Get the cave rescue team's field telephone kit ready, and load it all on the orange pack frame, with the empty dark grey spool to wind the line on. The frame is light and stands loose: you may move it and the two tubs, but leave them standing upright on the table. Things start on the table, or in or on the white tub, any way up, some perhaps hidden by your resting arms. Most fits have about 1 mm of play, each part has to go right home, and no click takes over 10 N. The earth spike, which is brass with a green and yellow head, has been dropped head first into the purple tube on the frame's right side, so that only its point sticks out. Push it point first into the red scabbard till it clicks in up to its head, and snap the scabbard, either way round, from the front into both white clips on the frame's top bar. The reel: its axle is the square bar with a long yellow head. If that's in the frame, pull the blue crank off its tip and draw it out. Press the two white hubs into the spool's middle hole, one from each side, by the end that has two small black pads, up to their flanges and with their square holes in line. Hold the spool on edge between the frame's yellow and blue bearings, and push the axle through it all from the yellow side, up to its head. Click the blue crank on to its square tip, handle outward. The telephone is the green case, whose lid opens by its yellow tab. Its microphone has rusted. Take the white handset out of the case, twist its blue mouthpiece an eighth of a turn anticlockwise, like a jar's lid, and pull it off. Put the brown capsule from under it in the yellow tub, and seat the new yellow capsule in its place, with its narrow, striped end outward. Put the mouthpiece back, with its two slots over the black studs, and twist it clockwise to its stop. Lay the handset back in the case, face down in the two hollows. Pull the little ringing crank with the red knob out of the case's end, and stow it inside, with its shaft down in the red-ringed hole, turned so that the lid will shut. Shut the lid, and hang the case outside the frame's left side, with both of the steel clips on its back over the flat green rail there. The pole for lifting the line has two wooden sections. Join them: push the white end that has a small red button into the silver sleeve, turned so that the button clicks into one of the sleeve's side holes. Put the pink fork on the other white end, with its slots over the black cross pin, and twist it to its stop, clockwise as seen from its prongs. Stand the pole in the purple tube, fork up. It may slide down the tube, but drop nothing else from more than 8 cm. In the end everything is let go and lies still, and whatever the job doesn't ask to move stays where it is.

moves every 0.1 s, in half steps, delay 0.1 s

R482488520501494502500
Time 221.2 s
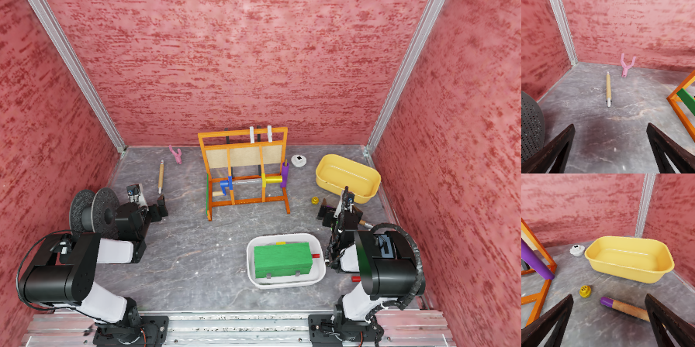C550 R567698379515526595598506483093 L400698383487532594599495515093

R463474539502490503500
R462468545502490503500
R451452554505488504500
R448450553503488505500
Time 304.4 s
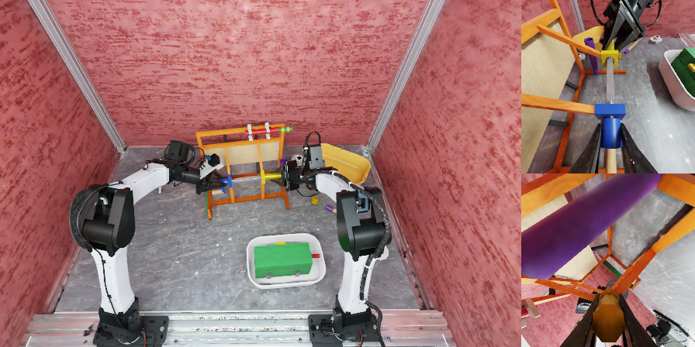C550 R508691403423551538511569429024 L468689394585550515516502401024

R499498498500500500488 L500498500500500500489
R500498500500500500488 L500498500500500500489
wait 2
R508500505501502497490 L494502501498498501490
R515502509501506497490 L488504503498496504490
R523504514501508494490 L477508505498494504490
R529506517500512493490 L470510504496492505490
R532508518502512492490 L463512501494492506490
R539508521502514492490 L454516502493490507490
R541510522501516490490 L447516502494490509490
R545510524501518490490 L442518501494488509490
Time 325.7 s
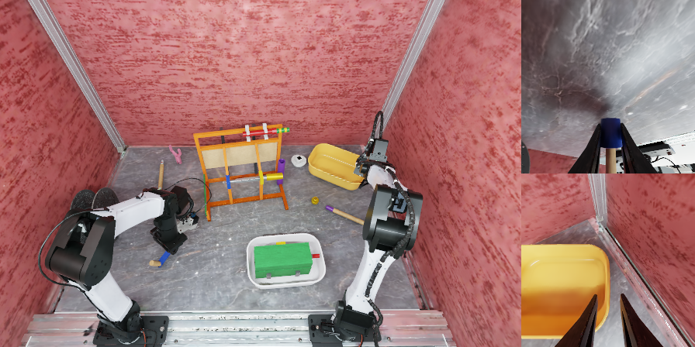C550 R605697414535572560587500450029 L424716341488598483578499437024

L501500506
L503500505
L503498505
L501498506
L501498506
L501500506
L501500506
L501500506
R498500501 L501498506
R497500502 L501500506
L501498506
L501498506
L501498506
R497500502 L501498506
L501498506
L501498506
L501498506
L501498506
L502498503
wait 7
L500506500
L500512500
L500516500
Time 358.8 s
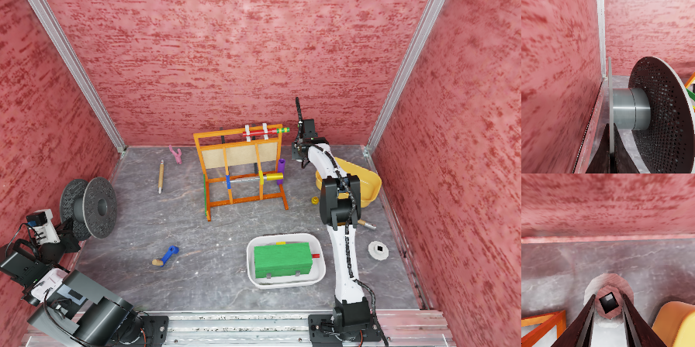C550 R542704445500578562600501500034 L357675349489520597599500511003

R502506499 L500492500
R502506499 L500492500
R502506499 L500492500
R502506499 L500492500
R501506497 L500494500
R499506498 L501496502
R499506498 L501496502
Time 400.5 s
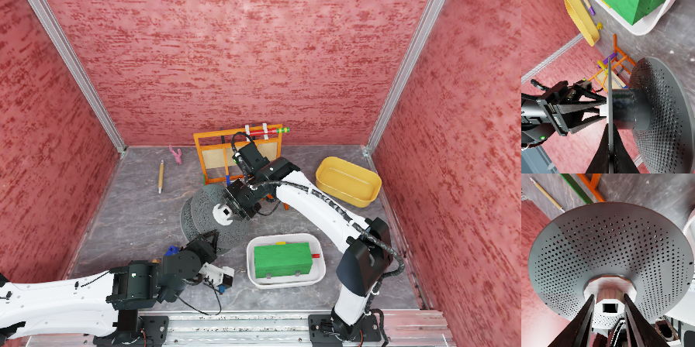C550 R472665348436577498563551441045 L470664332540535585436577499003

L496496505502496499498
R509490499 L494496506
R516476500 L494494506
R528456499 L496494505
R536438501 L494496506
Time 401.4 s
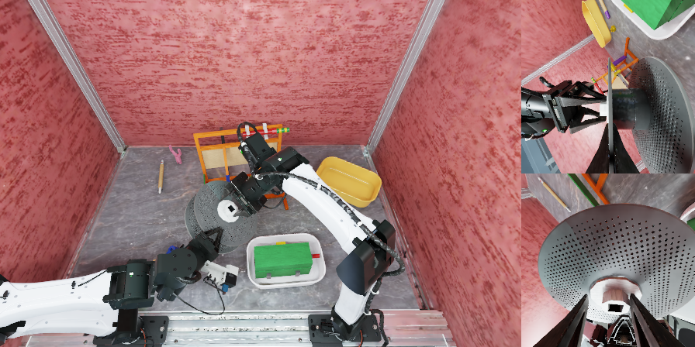C550 R478658349437577498565552444053 L474658331546529584444583502003

R644552593539486464500 L469548510499490522498
R654560586540482459500 L465556512497488525498
R662564572537476454500 L462562511497488530498
R668564564534474451500 L462566511497488530498
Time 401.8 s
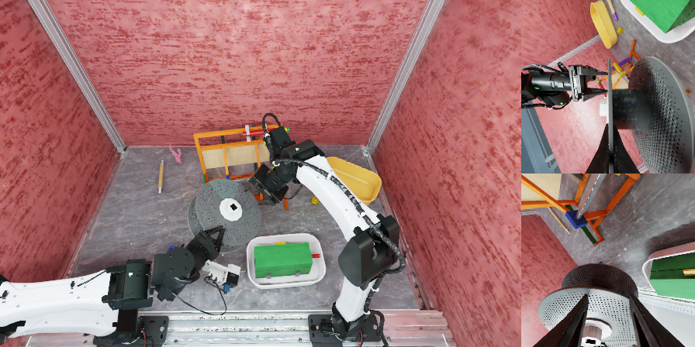C550 R495666363447584508574551456053 L475655331549526583448585503003

R674560551527470448500 L461570512497488533498
R679556540524468448500 L459572513497486533498
R682552525517464447500 L458576512496486535498
R685550511513462448500 L458578512495486538498
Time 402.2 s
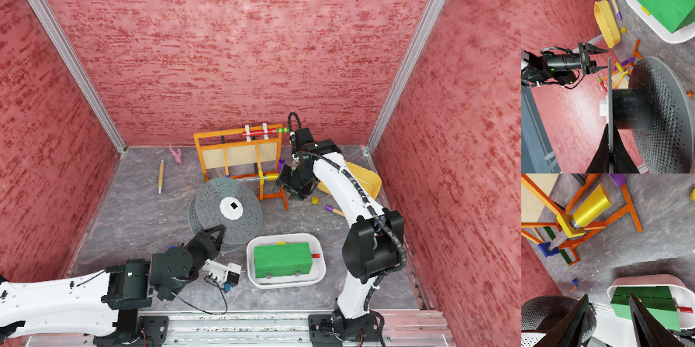C550 R519677372464592513588539472053 L476654331550525583450587504003

R686546497506458449500 L458580512495486538498
R686546482500456451500 L457580514495486538498
R684544467492454453500 L457582514495486538498
R681542455488452453500 L457582514495486538498
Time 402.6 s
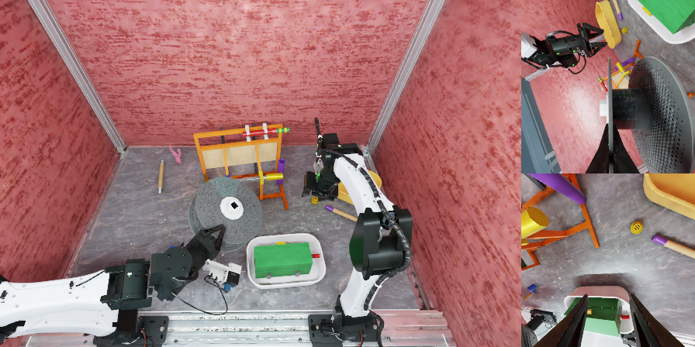C550 R544686374481597512597520490053 L476653330550524583451587504003

R678540438480450456500 L456584513495486538498
R675536426475448459500 L456582513495486538498
R668532411469446465500 L457582514495486538498
R663530398462446469500 L457584514495486538498
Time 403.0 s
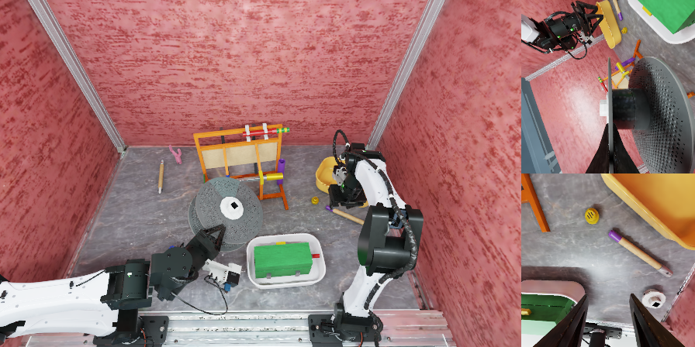C550 R568694368496600504599504510053 L476653330550524583451587504003

R652524384458444477500 L457582514495486538498
R640520377454444482500 L456582513495486538498
R614512381457450487500 L457582514495486538498
R590506391460456492500 L457582514495486538498
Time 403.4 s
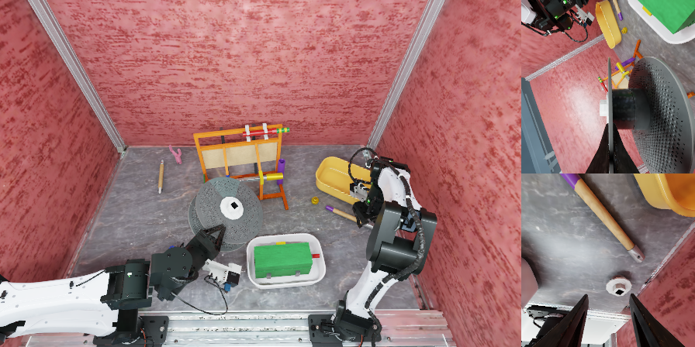C550 R590700356506599489594497533053 L476653330550524583451587504003

R556496419469468495500 L457584514495486538498
R535490443478480495500 L456582513495486538498
R519486455483490496500 L456582513495486538498
R514486458485496498500 L457584514495486538498
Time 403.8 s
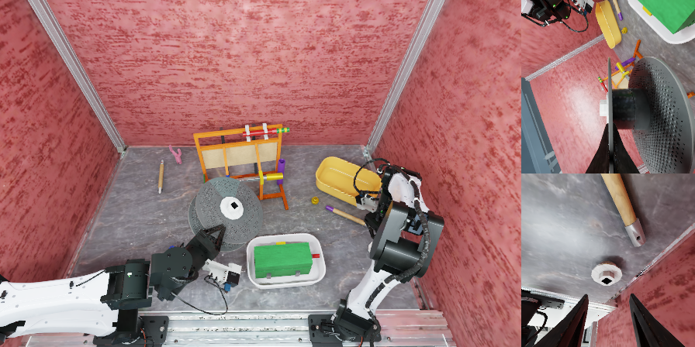C550 R598702349511598482588499547053 L476653330550524583451587504003

R514486461486500497500 L457582514495486538498
R514486461486500497500 L456582513495486538498
R514486461486502497500 L456584513495486538498
R514486461486502497500 L457582514495486538498
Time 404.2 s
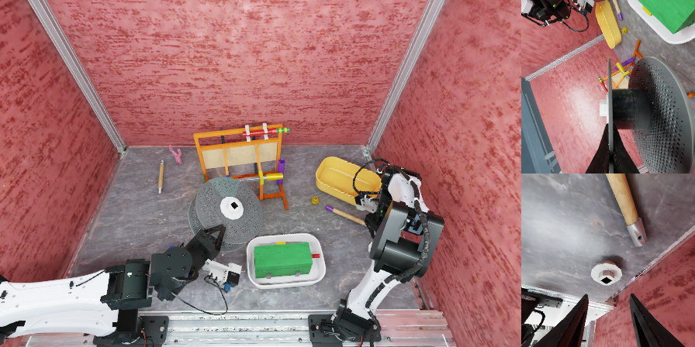C550 R598702349511598482587499549053 L476653330550524583451587504003

R514486461486502497500 L457584514495486538498
R514486461486502497500 L457584514495486538498
R514486461486502497500 L456582513495486538498
R514486461486504497500 L456584513495486538498
R514486461487504498500 L457584514495486538498
R511486465489504497500 L457584514495486538498
R508488467490502499500 L457584514495486538498
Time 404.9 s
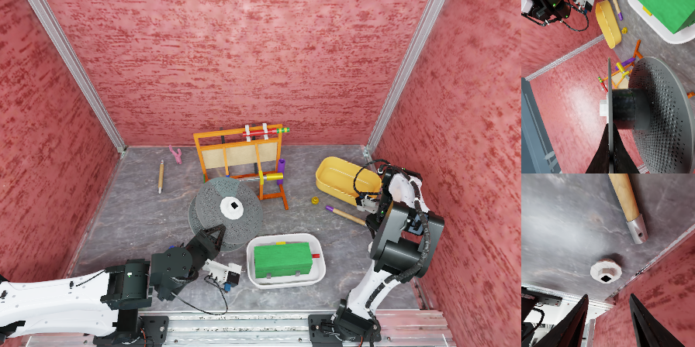C550 R598702348512597481587499549053 L476653330550524583451587504003

R506488468490502499500 L456584513495486538498
R506488468490502499500 L456584513495486538498
R506488468490502499500 L458582512495488538498
R506488468490502499500 L458582512495486538498
R506488468490504499500 L460582511495488538498
R506488468490504499500 L460582511495488538498
R506488468490504499500 L458582512495488538498
R506488468490504499500 L460582511495488538498
R506488468490504499500 L460582511495488538498
R505488474492502498500 L460582511495488538498
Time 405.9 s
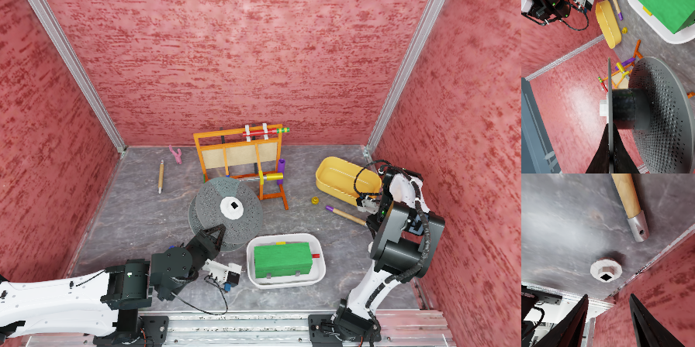C550 R599702347512597479587500549053 L476653330550524583451587504003

R503490482 L460582511495488538498
R501492490 L460582511495488538498
R500492496 L460580511495488538498
R500492496 L465568508495490534498
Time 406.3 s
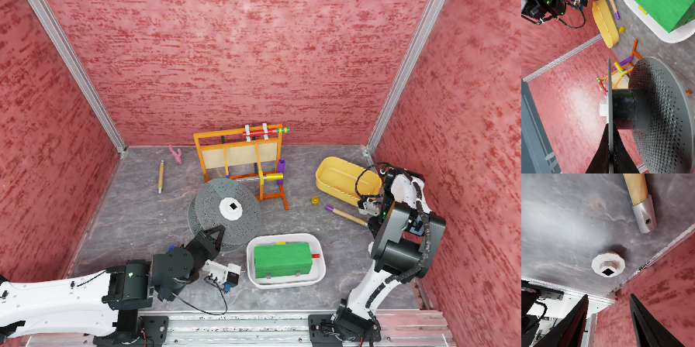C550 R599701344512596476587501549053 L475656331548526584448585503003

R501492497 L474548504497494525498
R501492497 L480536503498496520498
R501492497 L482534502497496518498
R501492497 L482532502497496518498
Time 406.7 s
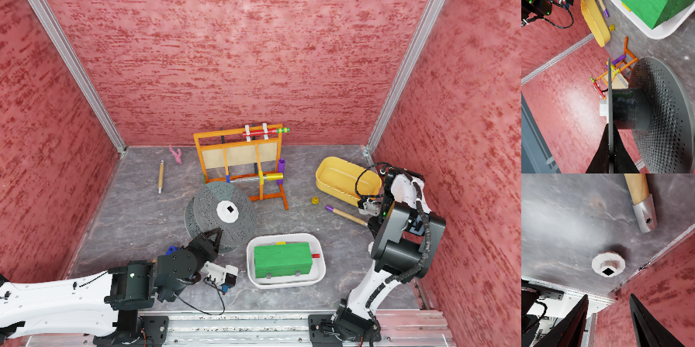C550 R599701344512596476587502549053 L473660331545529584443582502003

R501492497 L482530502497496518498
R499492498 L482530502497496518498
R499492498 L482530502497496518498
R500494500 L482530502497496518498
R500496500 L482530502496496517498
L485528502498496515498
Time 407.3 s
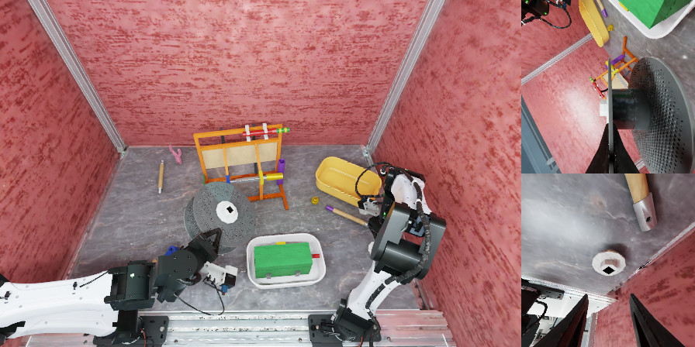C550 R599701344512596476587501549053 L472660331544530585442581501003

L489522502498498513498
L491520501499498510498
L491520501499498510498
L491520501499498510498
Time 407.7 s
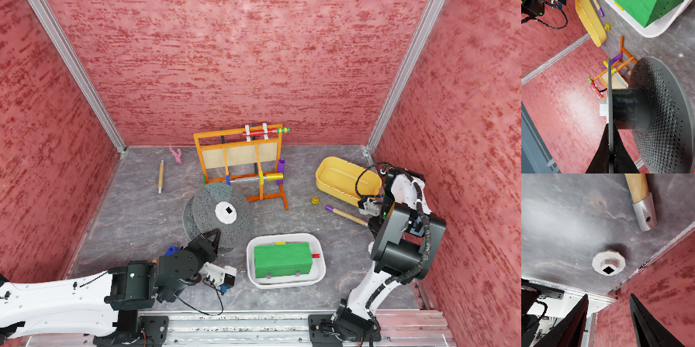C550 R599701344512596476587501549053 L472661332543531585440580501003

L493518500498498508498
L493518500498498508498
L493516500498498508498
R502526496 L493518500498498508498
R503546493503502501500 L493518500498498508498
R504558495 L493518500498500508498
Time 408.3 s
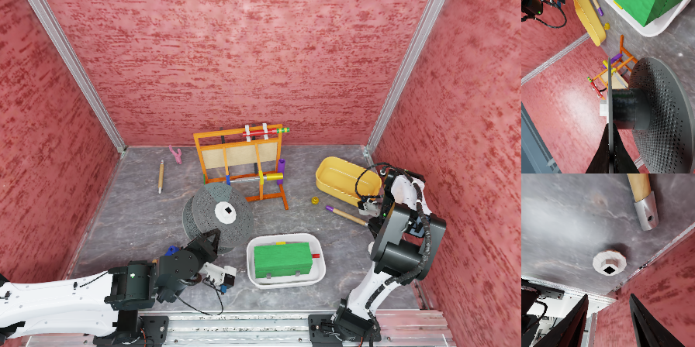C550 R599702343512596475587502549053 L471661332542531585440580501003

R509552506509500499500 L493518500498500508498
R512542516511500498500 L493518500498500508498
R511536519511500498500 L493518500498500508498
R509532518509500499500 L494516499498500508498
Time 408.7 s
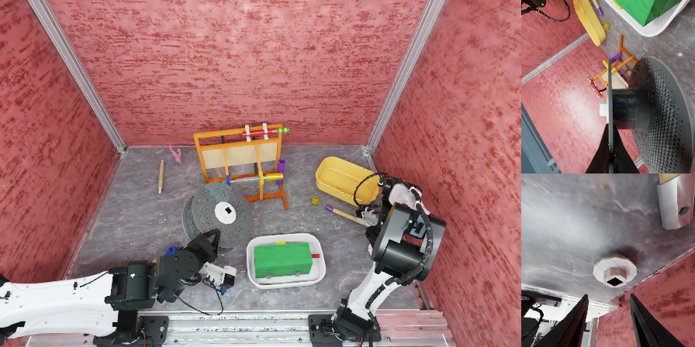C550 R599709340511596475588502548053 L471662332542531585440580501003

R505530516506500499500 L494514499498500508498
R504530514 L497510499499500506498
R505530511 L497508499
R504532510 L497506499
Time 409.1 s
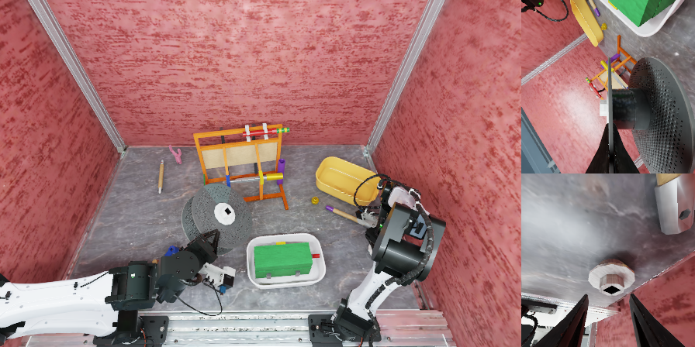C550 R600712341512597477588500548053 L471663332542532585438579500003

R502532508 L497506499
R502528508 L497506499
R502524508 L497506499
R502520508 L497506499
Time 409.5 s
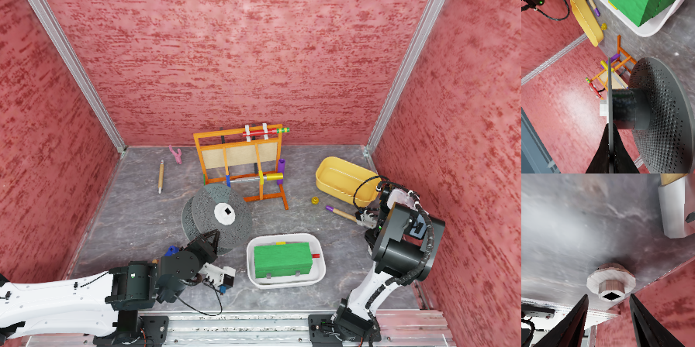C550 R600714341513597478588499548053 L471663332542532585438579500003

R501518506 L497506499
R500518504 L500504500
R500518504
R500518504
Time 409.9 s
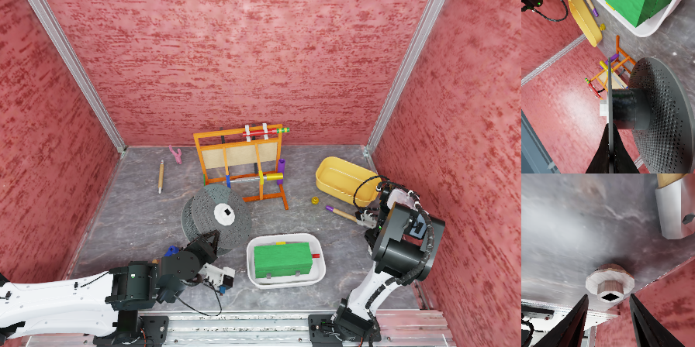C550 R600714341513597479588499548053 L470663332541533585437578500003

R500518504
R500518504
R500516504
R500510504
R499504503
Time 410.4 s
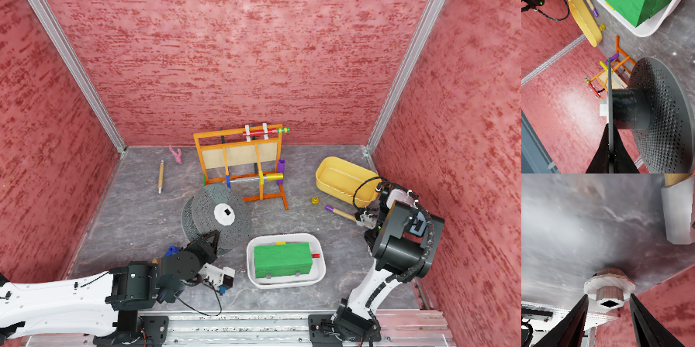C550 R600716341513597478588500548053 L470663332541533585437578500003

hold
hold
hold
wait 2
R498500501501500502465
